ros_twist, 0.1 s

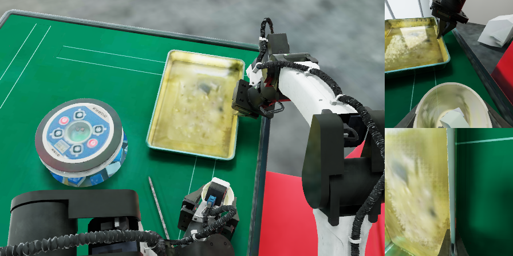R 481 -14 31, 13 43 -89, 7 -90 -42, 3. L 242 -8 52, 93 -18 -32, -19 -98 -1, 65. Camera -4 -3 720, 51 11 -85, 22 -98 1

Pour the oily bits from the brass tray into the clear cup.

right_twist: {linear: {x: 0.000, y: 0.000, z: 0.000}, angular: {x: -0.01, y: 0.02, z: 0.03}}
right_gripper: {position: 0.000}
left_twist: {linear: {x: 0.000, y: 0.000, z: 0.000}, angular: {x: 0.00, y: 0.00, z: 0.00}}
left_gripper: {position: 0.050}
